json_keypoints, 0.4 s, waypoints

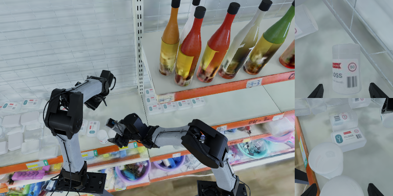R 216 200 59, 17 81 -56, 98 -21 -1, 72. L 390 345 57, 17 52 -84, 94 -34 -2, 65. Camera -112 27 885, 55 2 -83, 7 -100 2
{"right": {"points": [195.4, 102.4, 125.9, 171.1, 209.8, 59.6, 260.7, 190.4, 58.8]}, "left": {"points": [369.4, 283.3, 157.1, 429.7, 331.1, 55.8, 350.2, 359.7, 57.3]}}

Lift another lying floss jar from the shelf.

{"right": {"points": [193.7, 93.4, 131.7, 169.7, 201.1, 65.7, 260.0, 181.6, 65.6]}, "left": {"points": [376.0, 301.9, 124.5, 437.7, 348.4, 23.5, 358.5, 377.6, 23.8]}}
